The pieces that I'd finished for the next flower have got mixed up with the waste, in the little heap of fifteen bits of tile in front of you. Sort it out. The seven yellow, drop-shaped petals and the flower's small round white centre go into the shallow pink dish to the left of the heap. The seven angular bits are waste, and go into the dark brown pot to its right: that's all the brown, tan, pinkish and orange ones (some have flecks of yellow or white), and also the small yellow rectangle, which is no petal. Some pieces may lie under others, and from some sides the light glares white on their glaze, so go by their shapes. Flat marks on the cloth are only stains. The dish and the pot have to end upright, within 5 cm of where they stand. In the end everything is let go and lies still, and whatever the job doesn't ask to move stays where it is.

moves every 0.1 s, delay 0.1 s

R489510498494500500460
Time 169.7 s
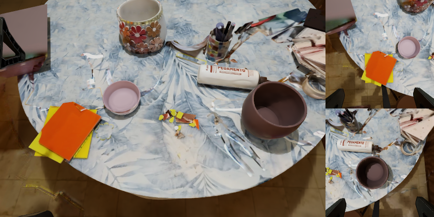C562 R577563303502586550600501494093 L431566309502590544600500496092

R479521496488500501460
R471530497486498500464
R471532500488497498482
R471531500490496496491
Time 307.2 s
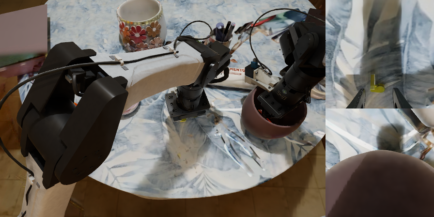C562 R569628310500600499585500553017 L515637313497600499597503524038

R501494503502500500514 L496510494499500501463
R501494503502500500513 L496509494499500501463
R501494503502500500510 L496508493499500501487
R500494503 L496508493
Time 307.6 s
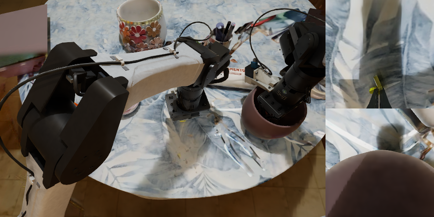C562 R569628310500600499585500553029 L515638314498600500597502524004

R501494503 L495508493
R501494503 L496508493
R501494503 L495508493
R500495503 L496508493
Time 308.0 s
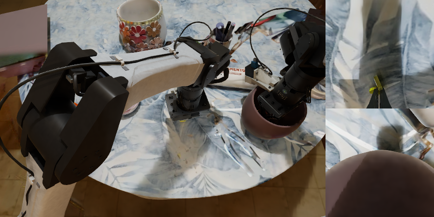C562 R569628310500600500585500553029 L515638314498600500597502524004

R500496503 L496508493
R501497503 L495508493
R501497503 L496508493
R500498503 L496508493
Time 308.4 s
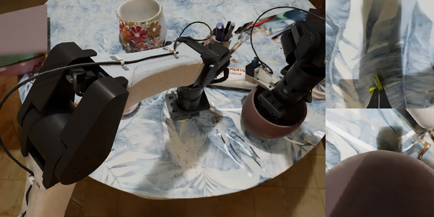C562 R569627310500600501585499553029 L515638314498600500597502524004

R500498502 L496508493
L495508493
L496508493
L496508493
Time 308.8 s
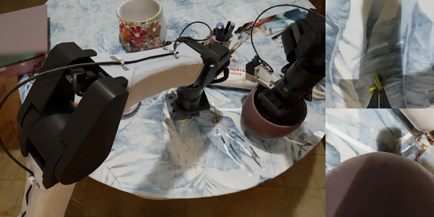C562 R569627311500600502585499553029 L515638314498600500597502524004

L496508493
L496508493
L495508493
L496508493
L496508493498500502514
L496508493498500502509
L496508493498500501505
L496507494
L496507494
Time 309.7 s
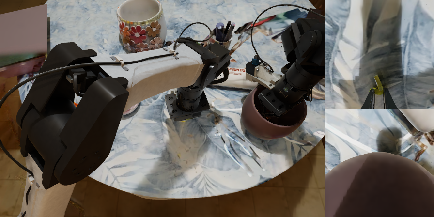C562 R569627311500600502584499553029 L515638313498600500597502524013

L496507494
L496507494
L496507494
L496507494
L496507494
L496507494
L496507494498500502488
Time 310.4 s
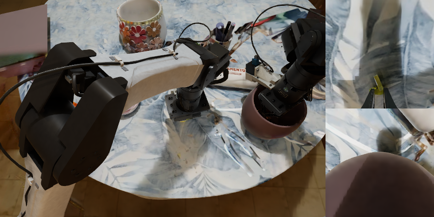C562 R569627311500600502584499553029 L515638313498600500597502524013

L496507494498500502488
L496507494
L496507494
L496507495
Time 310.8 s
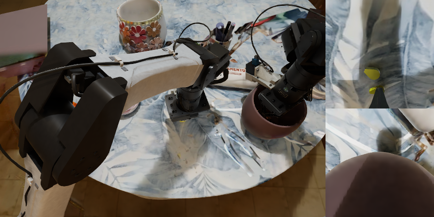C562 R569627311500600502584499553029 L515638313498600500597502524000

L496507495
L496507495
L496507495
L496507495
L496507495
L496507495
L496507495
L496507495
L496507495
L496507495
L496507495
L499497498500500500537
L502486501501500499537
L502480501502500498521
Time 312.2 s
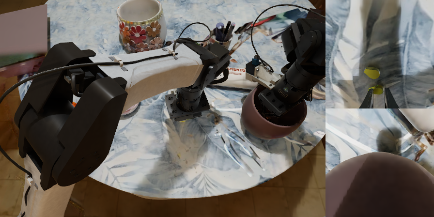C562 R569627311500600502584499553029 L515638313499600500597501524026

L504472504503500497500
L503475504503500497500
L504477505503500497500
L504480505503500498500
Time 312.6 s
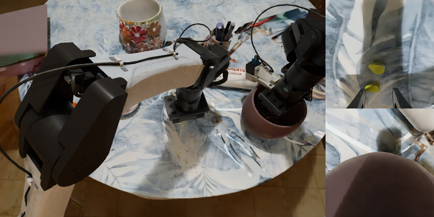C562 R569627311500600502584499553029 L514637311496600497597504523037

L503482504502500498500
L505483505503500498500
L506482506503500497500
L506481507503500497500
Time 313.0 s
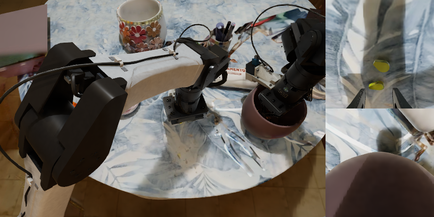C562 R569627311500600502584499553029 L513637310495600495597506523037

L507481508504500497500
L507482508504500497500
L507483508504500497500
L507484508504500497500
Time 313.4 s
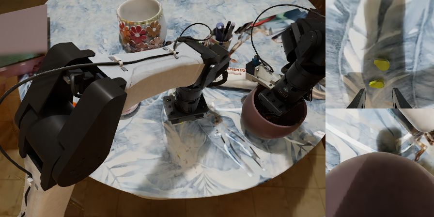C562 R569627311500600502584499553029 L513637310494600495597507523037

L507484508504500497500
L505487506503500497500
L503490503502500498500
L501491502
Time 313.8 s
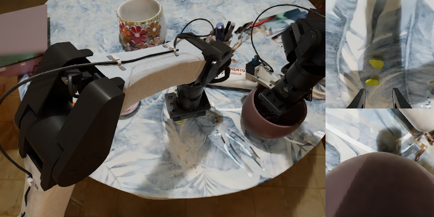C562 R569627311500600502584499553029 L514635311496600497597505523037

L501492502
L501493502
L501496502
hold
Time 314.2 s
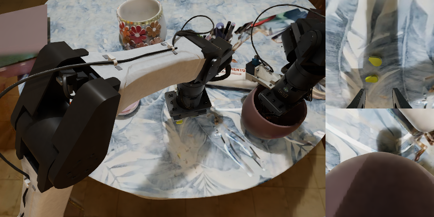C562 R569627311500600502584499554029 L515633312497600498597503523037

hold
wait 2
L491495502502499499500
L484489504503498497500
L483499501501498499500
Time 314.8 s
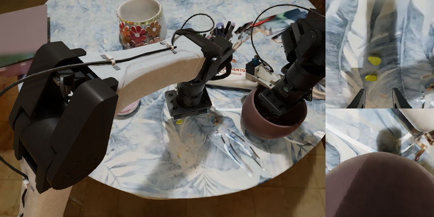C562 R569627311500600502584499554029 L514631312498600499597502523037

L486512501
L489525498497500503500
L489528495495500505500
L491527497496500504500
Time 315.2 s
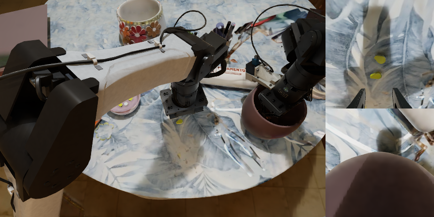C562 R569627311500600502584499554029 L513630312501600501597499525037

L491528497496500505500
L491529494495501505500
L493529492495502505500
L495529490495502505500
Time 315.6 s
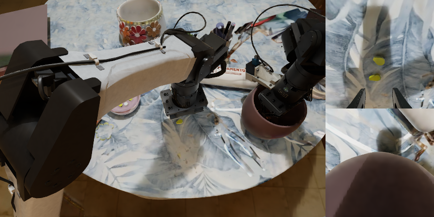C562 R569627311500600502584499554029 L513631313501600502597498525037

L495528491495502505500
L493528492495502505500
L493528492495502505500
L493527492495501505500
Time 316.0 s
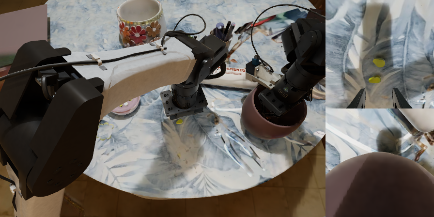C562 R569627311500600502584499554029 L513632313501600502597498525037

L493526492495502505500
L493525492496502505500
L493524492496501505500
L493524492495501505500
